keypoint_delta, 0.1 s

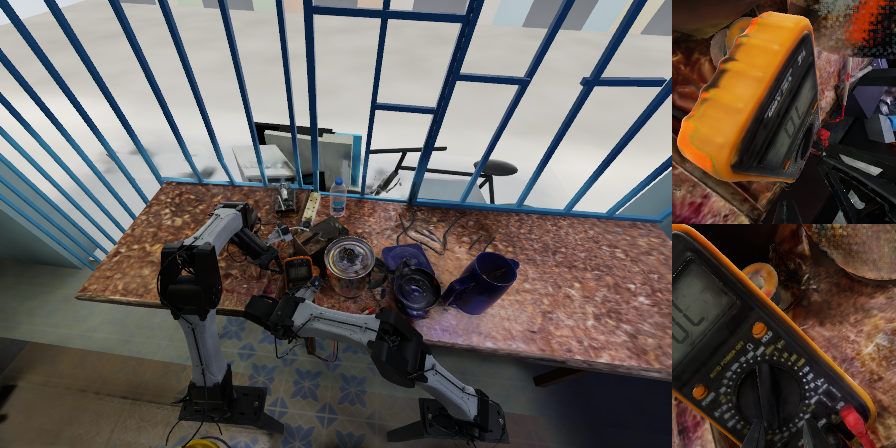R -91 776 352, 10 73 68, 78 37 -50, 24. L -157 732 429, 61 75 -24, 56 -62 -54, 0. Camera 858, 2 76 65, 100 -2 0

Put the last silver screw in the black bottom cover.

R503476497499496504491495510 L499485495504496500505497500
